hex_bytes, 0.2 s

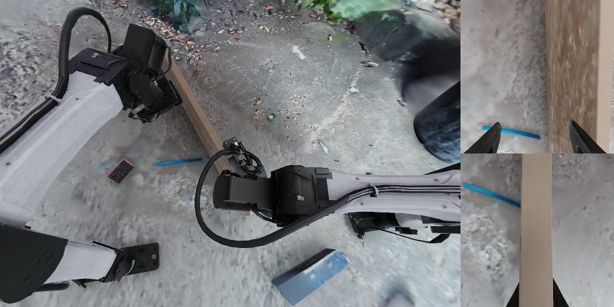R 51 500 118, -27 86 44, 87 3 49, 21. L -148 463 307, 2 91 41, 87 -22 45, 68. Camera 632, 7 93 35, 100 -8 0

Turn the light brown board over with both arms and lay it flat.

800800800800800800FFF8938A180E87384981741E
